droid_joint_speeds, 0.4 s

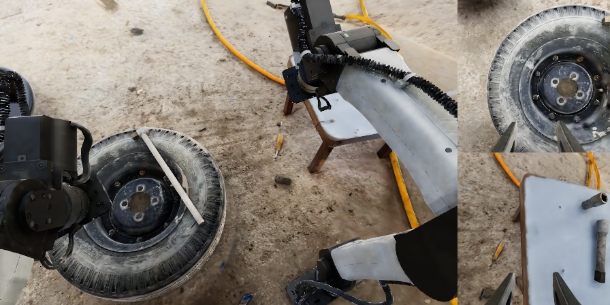R joints -10 82 80 -54 25 -4, 338 -360 256, 44 -50 -75, -34 -86 37, 40. L joints -23 80 80 -66 -16 -25, 310 147 232, 47 10 -88, 10 -99 -6, 40. Camera 40 1 668, 47 -25 -85, -48 -88 -1

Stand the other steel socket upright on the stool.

[0.22, 0.25, 0.15, -0.52, -0.23, -0.52, 0.57, 0.00, 0.01, 0.01, 0.00, 0.01, -0.01, 0.57]
